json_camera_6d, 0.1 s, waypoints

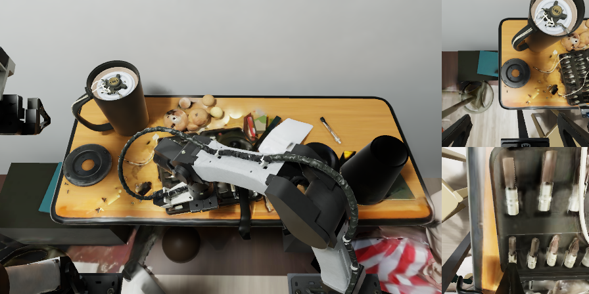R -42 139 835, 4 48 88, -17 -86 48, 0. L -379 -51 619, 1 4 100, 100 -1 -1, 93. Camera 826, 0 -49 -87
{"right": {"position": [-0.042, 0.139, 0.835], "rotation": [-0.985, 0.166, -0.050, -0.170, -0.860, 0.481], "gripper": 0.000}, "left": {"position": [-0.379, -0.051, 0.619], "rotation": [-0.005, -0.999, 0.036, 1.000, -0.006, -0.009], "gripper": 0.093}}

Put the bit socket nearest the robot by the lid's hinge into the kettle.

{"right": {"position": [-0.045, 0.136, 0.825], "rotation": [-0.986, 0.156, -0.066, -0.168, -0.854, 0.492], "gripper": 0.016}, "left": {"position": [-0.379, -0.051, 0.619], "rotation": [-0.005, -0.999, 0.036, 1.000, -0.006, -0.009], "gripper": 0.093}}
